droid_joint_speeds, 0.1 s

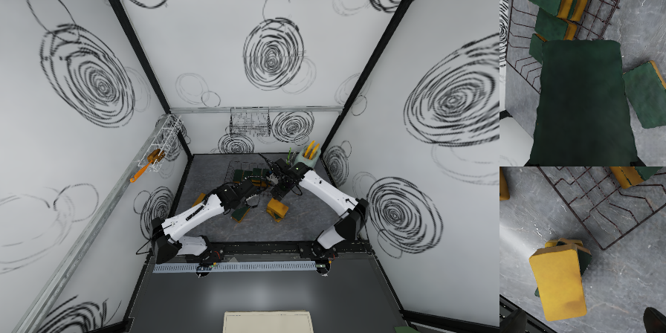R joints 38 92 89 -77 2 -5, 254 -106 203, 18 10 -98, 69 -72 5, 91. L joints -54 75 71 -63 -29 25, 230 119 215, 59 0 -81, -78 -27 -57, 54. Camera -129 65 889, 64 -1 -77, -2 -100 0

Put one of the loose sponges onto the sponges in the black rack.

[0.07, -0.20, -0.29, 0.05, -0.08, -0.23, 0.00, 0.22, 0.08, -0.06, 0.37, 0.06, -0.43, 0.80]
